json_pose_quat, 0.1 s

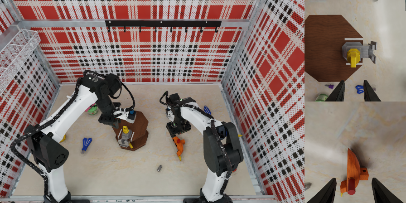R 320 -197 78, 4 0 -100, 41 -91 2, 57. L 297 86 210, -7 -23 -97, -97 24 2, 28. Camera -124 -61 876, 64 -1 -77, -1 -100 1
{"right": {"position": [0.320, -0.197, 0.078], "rotation": [0.006, 0.977, 0.212, 0.020], "gripper": 0.057}, "left": {"position": [0.297, 0.086, 0.210], "rotation": [0.100, 0.614, -0.780, 0.069], "gripper": 0.028}}

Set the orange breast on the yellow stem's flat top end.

{"right": {"position": [0.312, -0.199, 0.068], "rotation": [0.004, 0.976, 0.216, -0.007]}, "left": {"position": [0.297, 0.086, 0.211], "rotation": [0.099, 0.611, -0.782, 0.071]}}
